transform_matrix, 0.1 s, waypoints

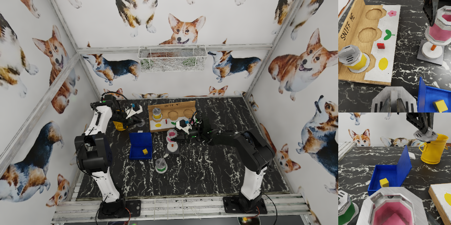R 329 37 141, -1 98 -20, 100 1 3, 54. L 403 221 185, 21 -75 -62, -97 -22 -6, 8. Camera -119 58 878, 64 -1 -77, -3 -100 -1
right matrix: -0.034 0.999 -0.007 0.329 0.201 0.014 0.979 0.037 0.979 0.032 -0.201 0.141; gripper: 0.054
left matrix: 0.089 -0.974 0.207 0.403 -0.620 -0.217 -0.754 0.221 0.780 -0.061 -0.623 0.185; gripper: 0.008

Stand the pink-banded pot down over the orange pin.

right matrix: -0.010 1.000 -0.027 0.323 0.204 0.029 0.979 0.036 0.979 0.004 -0.204 0.134; gripper: 0.042
left matrix: 0.127 -0.977 0.169 0.397 -0.581 -0.212 -0.786 0.217 0.804 0.002 -0.595 0.186; gripper: 0.000
